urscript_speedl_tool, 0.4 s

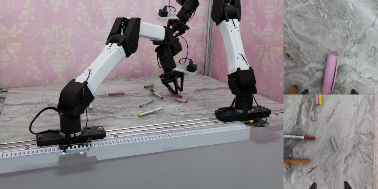R 125 120 1446, -55 83 9, -34 -32 88, 28. L 151 326 1265, 36 93 -9, -53 12 -84, 43. Camera 376, 0 26 96, 100 0 0

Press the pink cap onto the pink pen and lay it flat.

speedl(in_tool([-0.001, 0.000, -0.001, 0.00, 0.00, 0.00]), a=5) # right
rq_move(178) # right
speedl(in_tool([-0.007, -0.001, 0.038, 0.00, 0.00, 0.00]), a=5) # left
rq_move(132) # left
